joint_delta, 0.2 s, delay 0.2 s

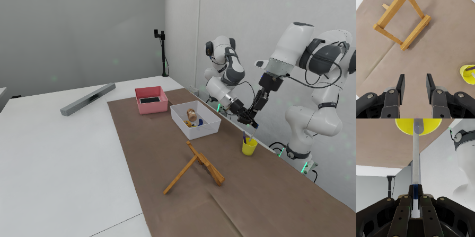R joints 35 22 24 -101 68 136 78, 292 298 199, -35 79 -50, -92 -39 4, 10. L joints 13 -36 -13 -127 -14 110 55, 442 383 354, 31 -7 -95, -71 -68 -19, 34. Camera 1005 826 727, -38 -76 -53, -90 44 0

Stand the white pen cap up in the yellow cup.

R504498509485521524465490 L500500500500500500500501
